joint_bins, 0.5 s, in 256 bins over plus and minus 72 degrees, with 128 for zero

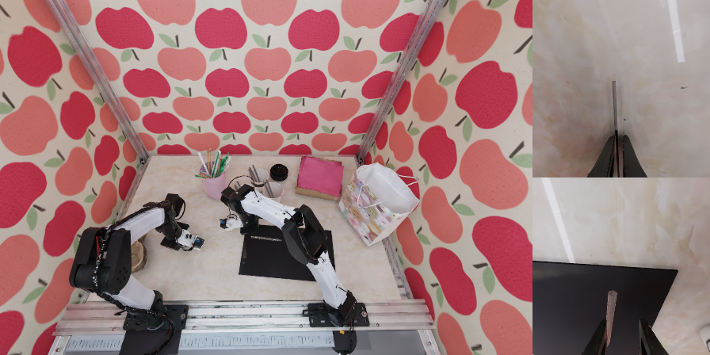R joints 48 128 107 -74 6 -41, 291 -13 44, 1 -14 -99, 100 -2 1, 27. L joints -5 93 52 -51 6 103, 246 268 15, -4 -9 -100, -94 33 1, 7. Camera -114 -48 890, 63 -2 -78, -1 -100 1

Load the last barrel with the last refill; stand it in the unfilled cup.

128 128 128 128 128 128 75 128 128 128 127 128 127 30
